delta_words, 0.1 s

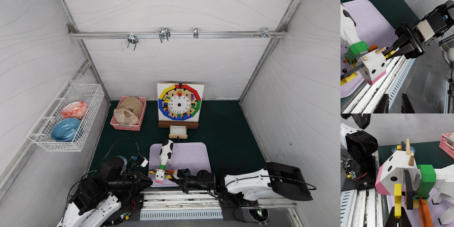R 7 744 193, -94 27 20, 20 -1 98, 5. L -92 659 160, 83 54 15, 48 -56 -67, 14. Camera 881, 0 77 64, 100 0 0

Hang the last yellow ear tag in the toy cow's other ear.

R right 1 down 1 away 4 tipaway 0 close 5 L right 0 close 1
